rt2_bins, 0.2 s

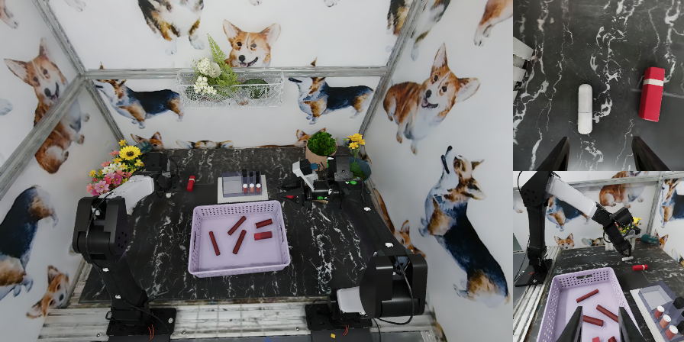R 286 -128 292, 8 98 -16, 99 -9 -5, 32. L 475 299 78, 53 9 -84, 14 -99 -1, 58. Camera -129 -44 889, 64 -2 -77, -3 -100 0

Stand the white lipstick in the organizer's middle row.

0 128 128 128 128 128 128 167 127 133 127 128 129 130 95
